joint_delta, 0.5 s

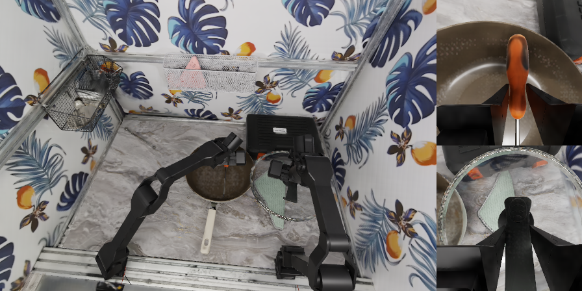R joints -3 71 70 -66 6 13, 271 -336 194, 38 -11 -92, -30 -95 0, 28. L joints -48 136 124 -49 -15 -43, 416 -95 96, 51 -17 -84, -7 -98 16, 20. Camera -121 -64 886, 61 1 -79, 1 -100 0

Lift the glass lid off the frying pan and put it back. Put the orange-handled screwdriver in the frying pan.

R500500500500500500472 L496514438569492498523
